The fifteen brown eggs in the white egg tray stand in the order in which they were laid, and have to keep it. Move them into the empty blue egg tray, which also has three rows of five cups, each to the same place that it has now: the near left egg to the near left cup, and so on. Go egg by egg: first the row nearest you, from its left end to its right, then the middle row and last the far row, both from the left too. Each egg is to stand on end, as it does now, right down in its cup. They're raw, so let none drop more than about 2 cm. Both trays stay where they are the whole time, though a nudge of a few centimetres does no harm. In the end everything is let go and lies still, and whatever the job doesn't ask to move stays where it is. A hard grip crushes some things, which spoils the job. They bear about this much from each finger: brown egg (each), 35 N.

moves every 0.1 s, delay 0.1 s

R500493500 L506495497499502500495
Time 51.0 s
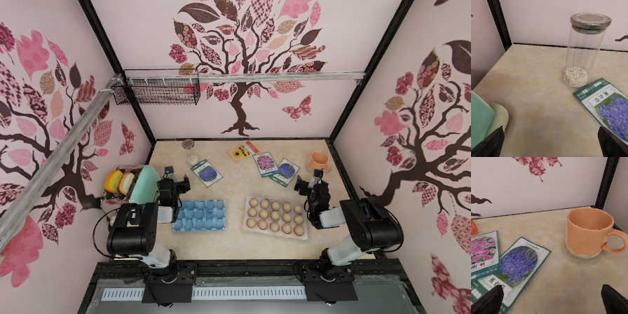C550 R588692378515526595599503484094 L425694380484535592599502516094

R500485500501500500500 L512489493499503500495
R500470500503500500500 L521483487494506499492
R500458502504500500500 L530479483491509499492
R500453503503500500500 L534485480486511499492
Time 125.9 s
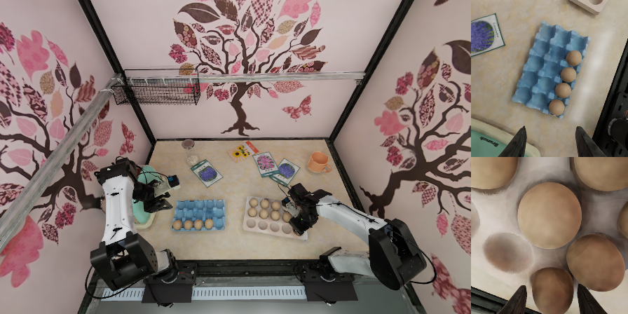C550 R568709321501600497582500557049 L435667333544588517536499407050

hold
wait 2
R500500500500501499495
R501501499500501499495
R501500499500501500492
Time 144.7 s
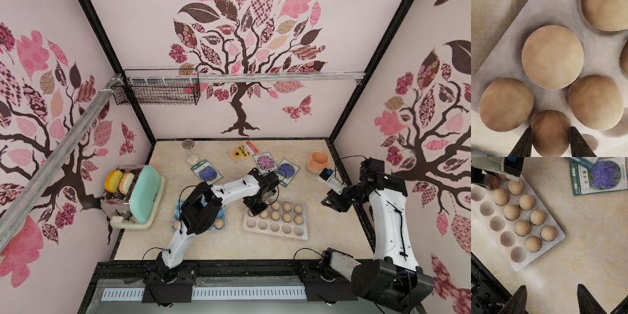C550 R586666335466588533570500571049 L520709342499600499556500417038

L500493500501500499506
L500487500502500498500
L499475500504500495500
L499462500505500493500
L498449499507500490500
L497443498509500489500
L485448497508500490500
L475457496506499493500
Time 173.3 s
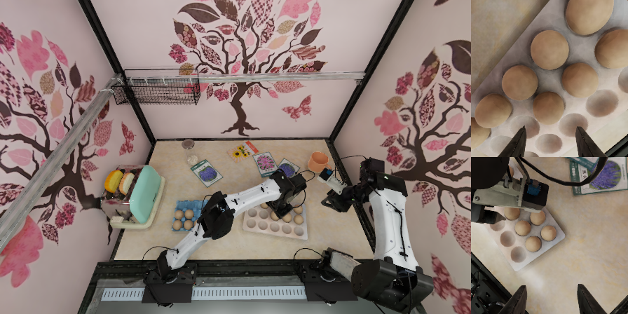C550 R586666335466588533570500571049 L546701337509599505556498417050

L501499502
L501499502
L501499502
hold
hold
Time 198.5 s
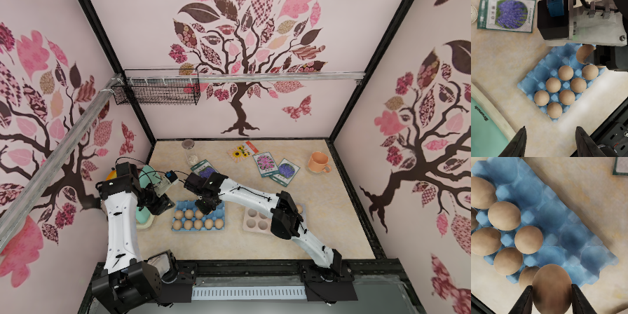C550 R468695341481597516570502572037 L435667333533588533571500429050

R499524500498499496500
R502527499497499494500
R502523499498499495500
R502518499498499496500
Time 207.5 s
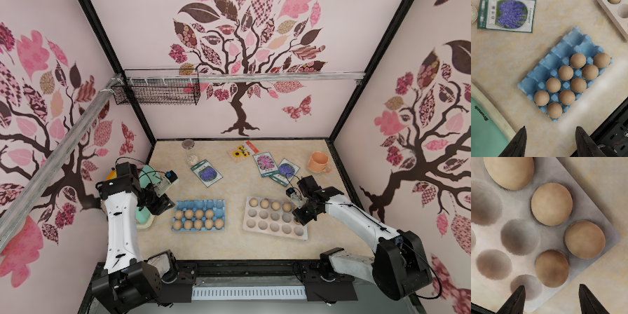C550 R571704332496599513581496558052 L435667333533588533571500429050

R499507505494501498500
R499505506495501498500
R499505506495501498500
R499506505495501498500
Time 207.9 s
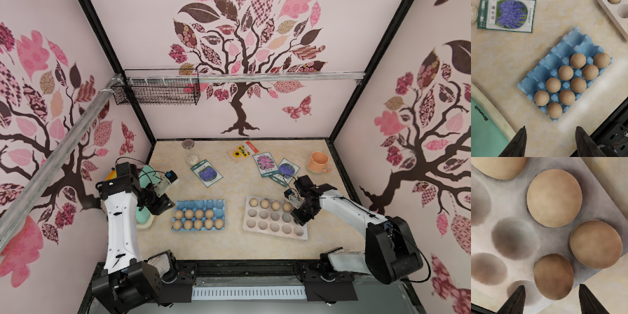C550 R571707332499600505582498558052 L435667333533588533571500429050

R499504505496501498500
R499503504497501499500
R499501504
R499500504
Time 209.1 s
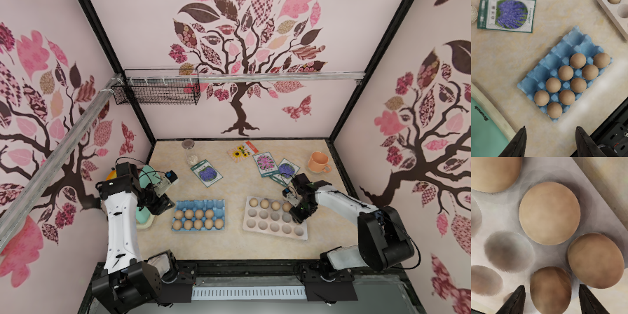C550 R570709334500600501582499558052 L435667333533588533571500429050

R501500498
hold
hold
hold
R500500499499500499495
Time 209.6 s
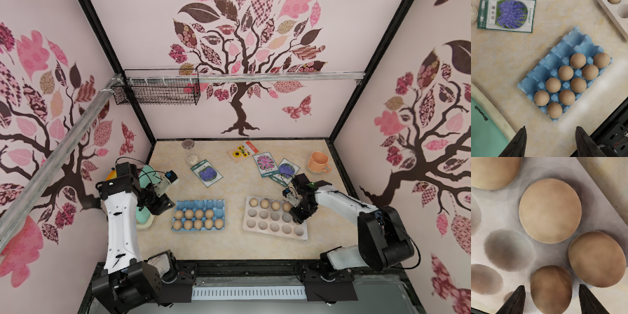C550 R570709333500600501582499557052 L435667333533588533571500429050

R500500499499500499495
R500500499500500499492
R500500499500499500492
R501500500500499500492
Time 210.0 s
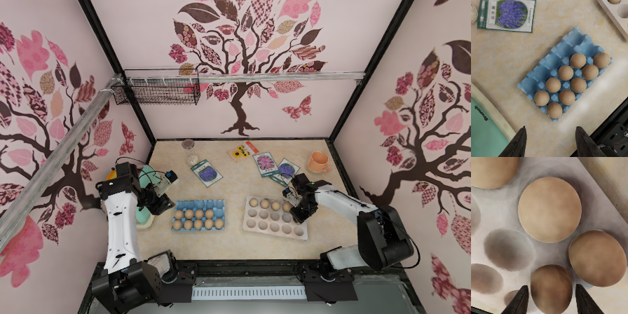C550 R570709333501600500582500557044 L435667333533588533571500429050

R501500500501499500492
R500500499501499500493
hold
R501494499504499501500
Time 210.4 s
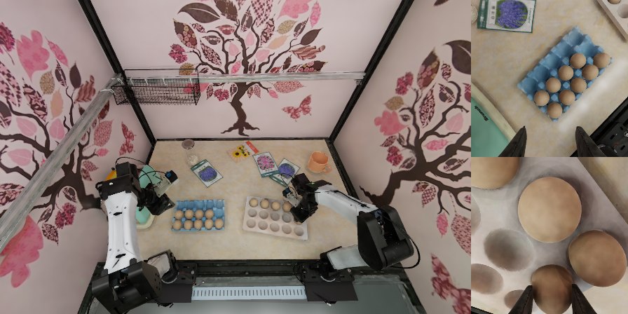C550 R570709333501600500582500557037 L435667333533588533571500429050

R501487499508500502500
R501477498515500504506
R501471497519499506500
R499468497517498506500
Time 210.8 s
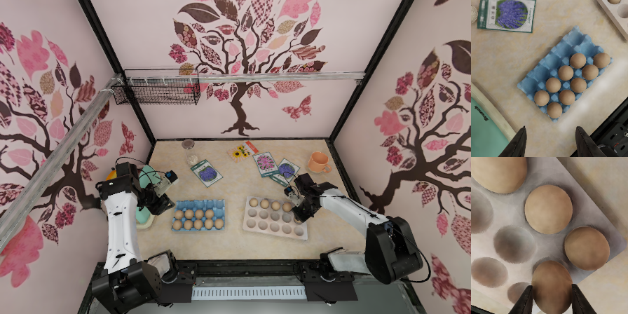C550 R570704334497599511582496557037 L435667333533588533571500429050

R495467498514497504500
R483473500507491502500
R471475502503487501500
R462481506502487502500
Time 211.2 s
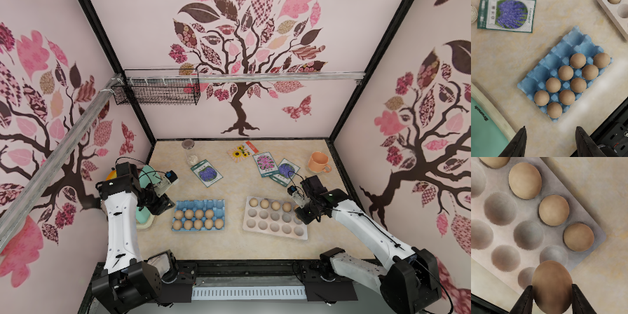C550 R568694332492597523579492560037 L435667333533588533571500429050

R458488507500490502500
R458495506496493500500
R456496508493496498500
R455495509492498497500
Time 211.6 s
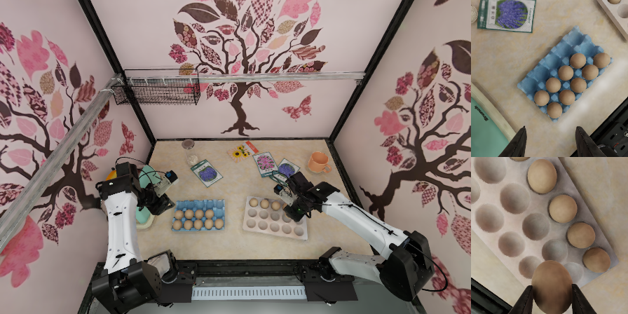C550 R555691333489598518569494572037 L435667333533588533571500429050

R455496508492499496500
R457497506492500495500
R458498504493501495500
R459499503494502495500
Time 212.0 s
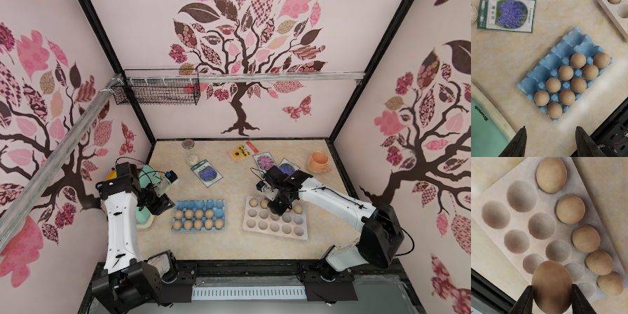C550 R539690336493599509566498575037 L435667333533588533571500429050

R460499502494503495500
R460499502495503495500
R460499502496504495500
R460500501497504496500
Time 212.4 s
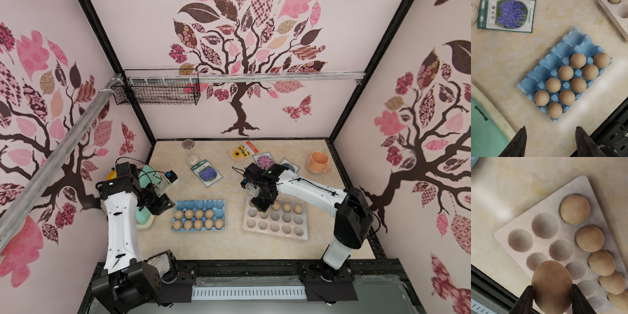C550 R525690338496600504565500576037 L435667333533588533571500429050

R460501500497505496500
R460501500498505496500
R460502500498506497500
R460502500498506498500
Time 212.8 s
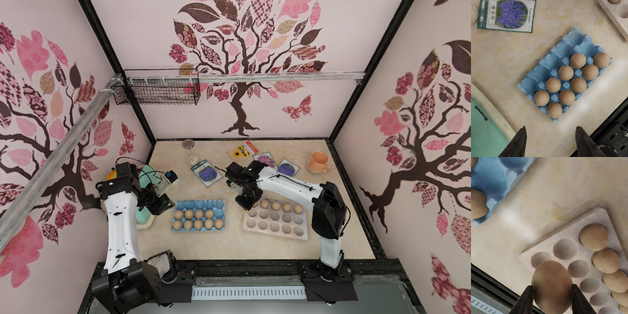C550 R510690339498600502567500574037 L435667333533588533571500429050

R461502500499507498500
R461503500500506499500
R462503499500505500500
R476504498500504499500
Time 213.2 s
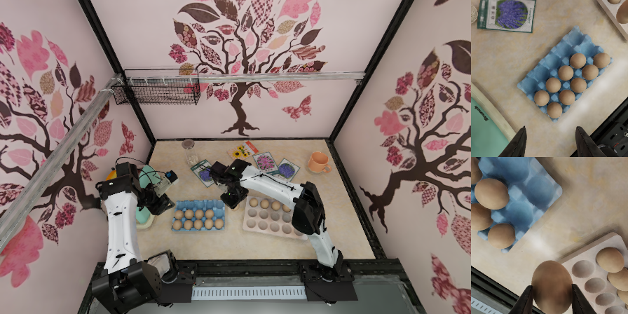C550 R496689341496600502570501571037 L435667333533588533571500429050

R478505498500502500500
R480505499501500501500
R476505500502499502500
R481506499
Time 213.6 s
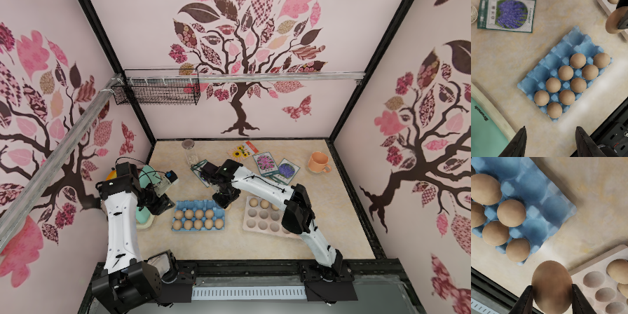C550 R488689341494600504571502571037 L435667333533588533571500429050

R485509499501499501500
R488512499
R488513501
R487513501
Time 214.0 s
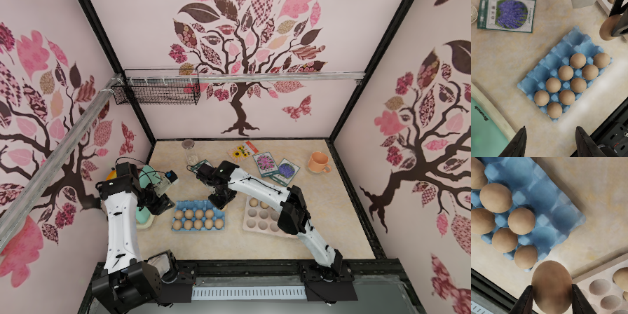C550 R484690341493600504570502572037 L435667333533588533571500429050

R486512500
R487511500500499500500
R488510499
R491510499
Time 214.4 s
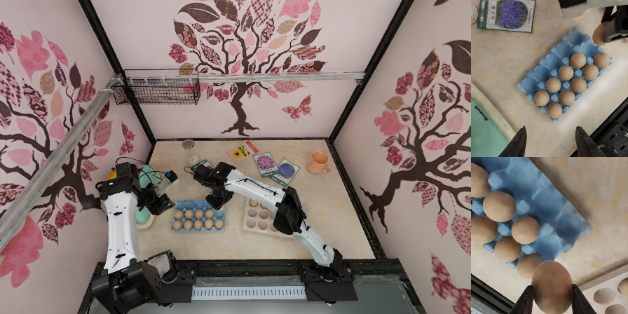C550 R481692342492600505569502572037 L435667333533588533571500429050

R494509498
R495507498
R495506499
R495506499
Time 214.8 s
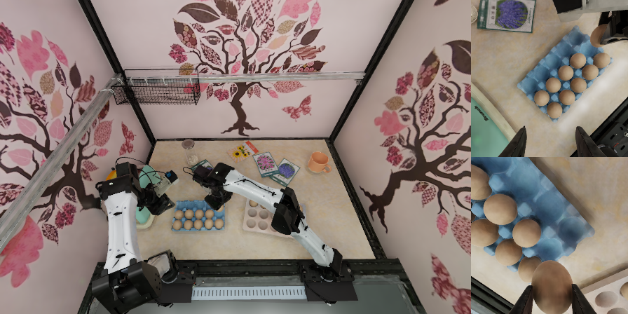C550 R480693342492600504569502572037 L435667333533588533571500429050

R496507499
R496507498
R497506499
R497504499
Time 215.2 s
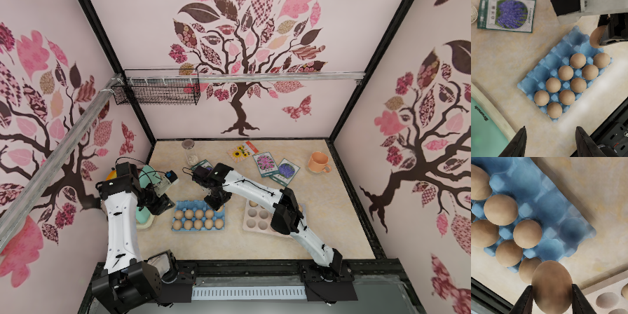C550 R480694341493600504569502572037 L435667333533588533571500429050

hold
R499498501
R499498501
hold
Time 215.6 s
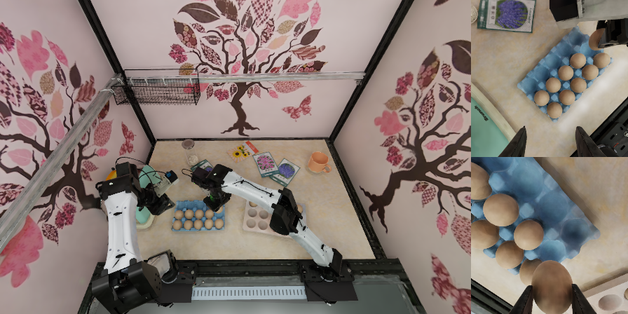C550 R479695341493600504569502572037 L435667333533588533571500429050

hold
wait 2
R501509500500500498500
R502517499499500497500
R502525499498500495500
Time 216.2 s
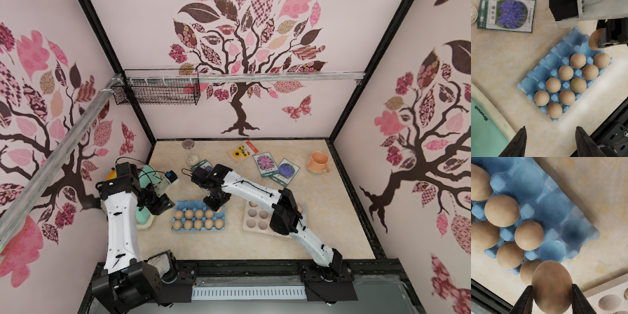C550 R479695341493600504569502572037 L435667333533588533571500429050

R503530499497500494500
R502529499497500494500
R502523499498500495500
R501515500499500497500
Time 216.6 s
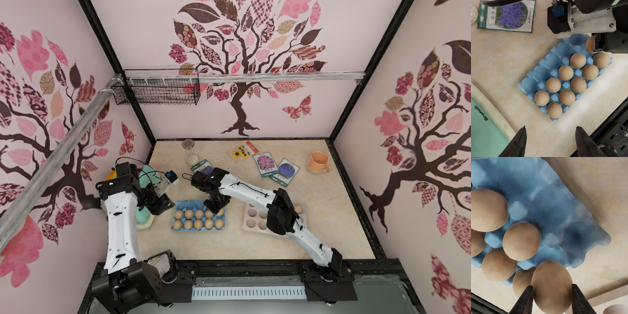C550 R480703341499600501569500572037 L435667333533588533571500429050

R500510500
R499509501500500499500
R500511500
R501513500499500497500
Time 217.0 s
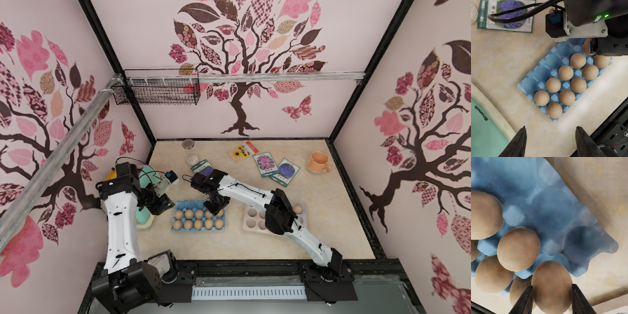C550 R479705341499600501569500572037 L435667333533588533571500429050

R501512500
R502511499
R503506499
R502503499
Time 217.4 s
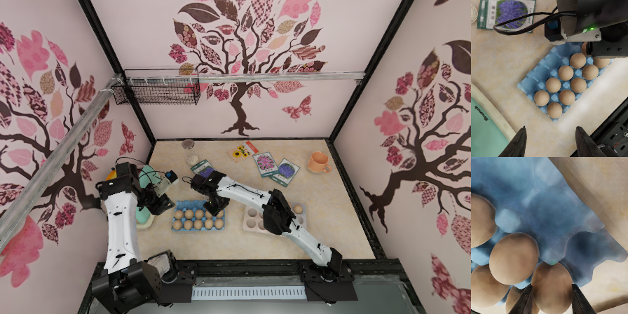C550 R479708341500600500569500572037 L435667333533588533571500429050

R502503499
R503503499
R502503499
R502503499
R502502499
R502502499
R502501500
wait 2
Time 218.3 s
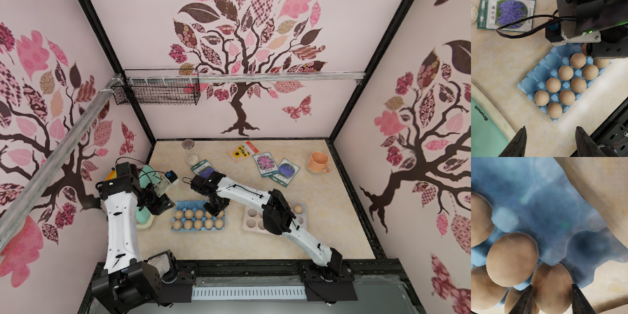C550 R479709341501600500569499572037 L435667333533588533571500429050

hold
R501500500500500500514
R501499500500500500512
R500499500500500500508
R499497501
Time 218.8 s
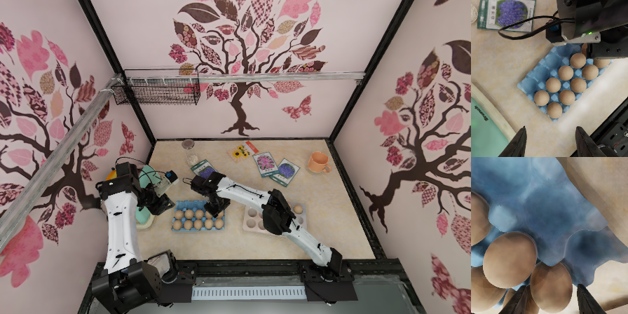C550 R480709341502600500569499572049 L435667333533588533571500429050

R499489501501500502500
R499480501501500503500
R500466500503500506500 L507503502498503500500
R501452500504500508500 L515505504495505500500
R510446494504500508500 L526509507491509500500
R518447489503501506500 L531512510488510501500
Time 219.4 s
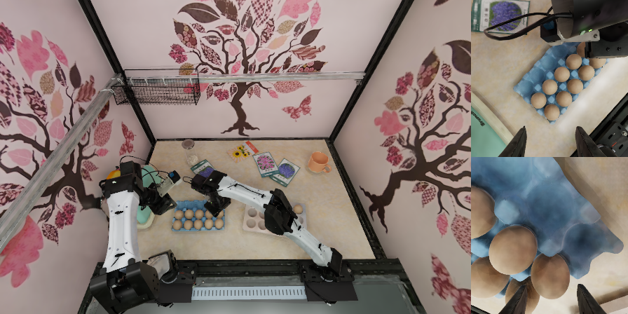C550 R480705340500600501569499572049 L439668334536589529567497426050

R528462482500501502500 L534512513487509503500
R530476480499502499500 L533510515489507505500
R533487477498502497500 L533509516491505507500
R532491477498502497500 L533509516491504508500
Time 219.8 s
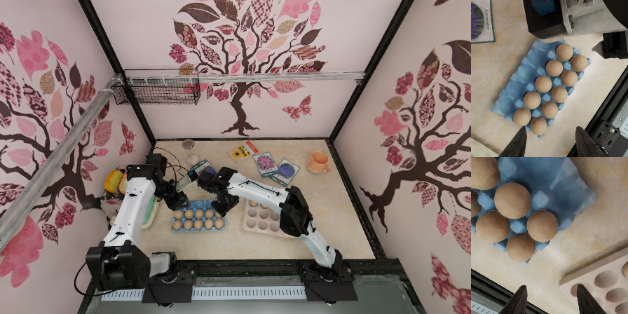C550 R490695335502600500570499571049 L451673336537592510555487417050

R532490477499502499500 L533510517493502508500
R531487479500503500500 L534510517494501509500
R531486479500503501500 L534511516495500509500
R530487479501503501500 L535510517496500510500
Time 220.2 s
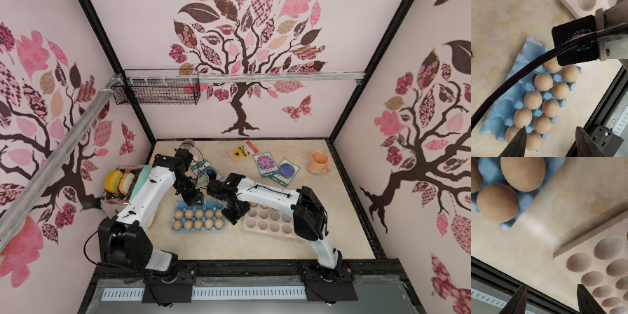C550 R502695326509600496571496570049 L464677339531595498549482415050

R531490478 L535511518498498510500
R532491478501502501500 L535512517499498510500
R532492478 L535512517500496510500
R532492479501502502500 L535512517501496510500
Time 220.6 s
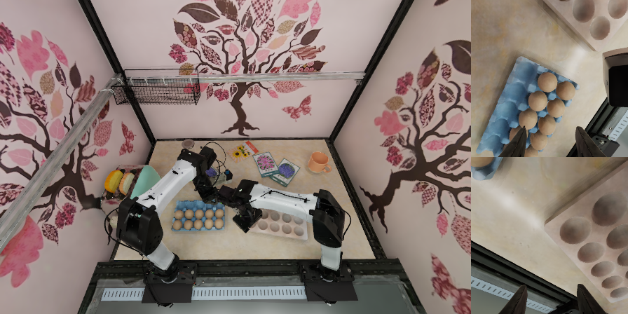C550 R516694317512599495572495569049 L479682343521598492547483414050

R533493478501502503500 L536512517502495509500
R533493478502502504500 L536512517503494509500
R533494478502501505500 L536513517504493508500
R532494478502501506500 L537513517505492508500
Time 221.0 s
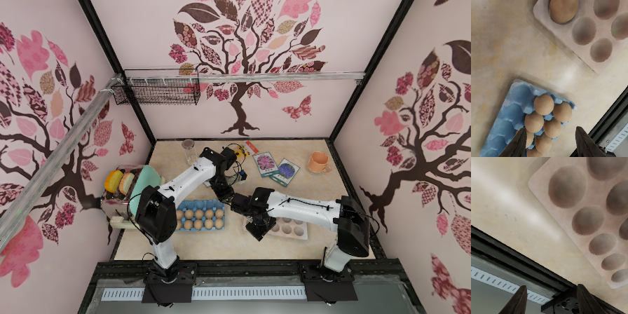C550 R526693311512599495573495568049 L490685346514599492549486414050

R532495478502500506500 L537514516506491507500
R532496478502499506500 L538514517507491507500
R533497477502497507500 L538514517508490506500
R533497478503496509500 L537514517508490505500
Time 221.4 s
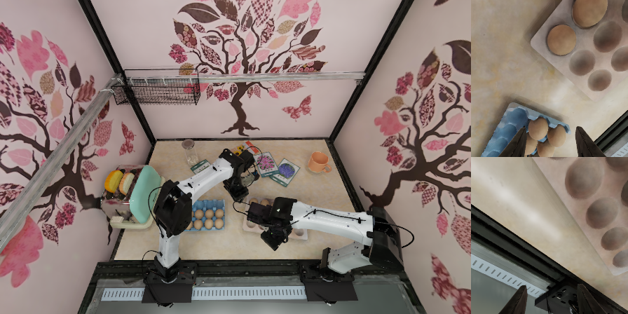C550 R538692303507600498573496569049 L503690349509600497554493416050

R521497485502497507500 L524510514507491504500
R509497493501499505500 L522510513505495503500
R500499498 L520509513504498502500
L523510513504500501500
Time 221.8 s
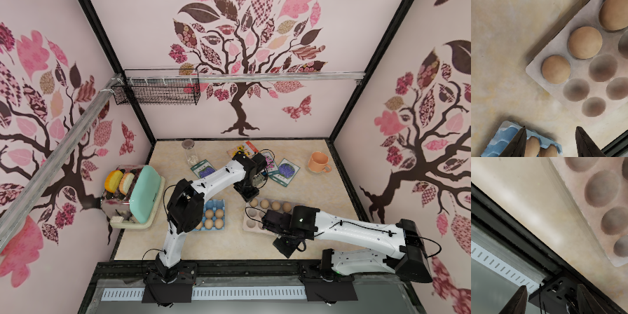C550 R545691298501600501571499571049 L512693351507600502558497419050

L516509508502500502500
L512511506
L510511507502500502500
L508512506501500503500
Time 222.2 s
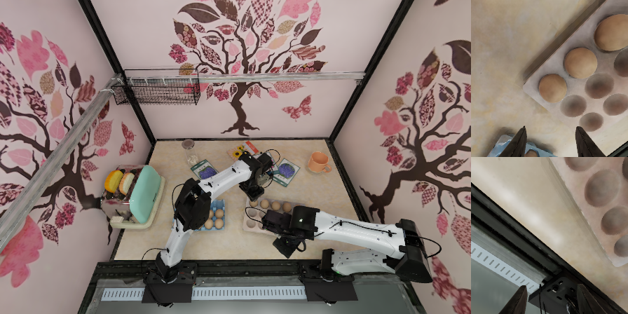C550 R545692298501600501571499571049 L518695353508600502557498418050

L509512506501500503500
L509511506
L507511504501500503500
L506511504501500503500
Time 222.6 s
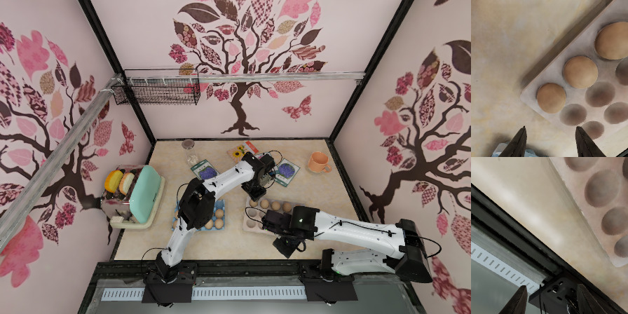C550 R545692298501600501571499571049 L520697354507600502557498418050

L506510504501500503500
L504508504501500503500
L502506503
L500505502
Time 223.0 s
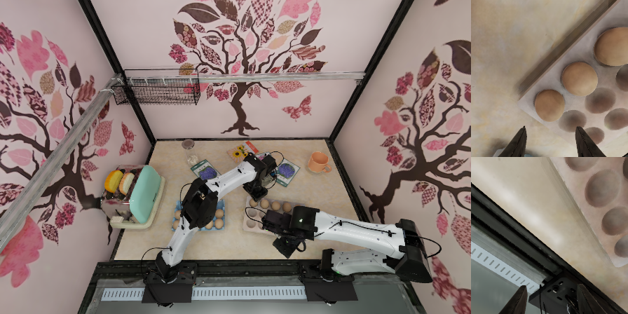C550 R545692298501600501571499571049 L522699354507600502556498417050

L500505502
L500505502501500503500
L500504502
L500504501
L499503501
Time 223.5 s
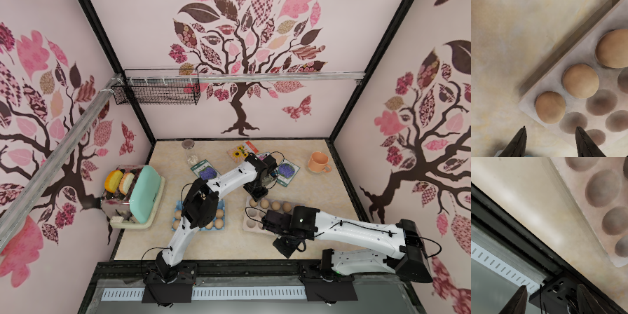C550 R545692298500600501571499571049 L522700355506600502556499417050

L499502501
L499500501
hold
hold
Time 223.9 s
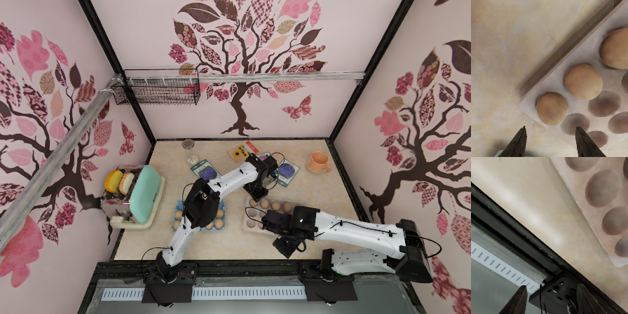C550 R545692298500600501571499571049 L522700355504600503556500417050

hold
L501506500499500501500
L501512499
L501514499498500502500
L501515499
L501515499498500502500
L501514499
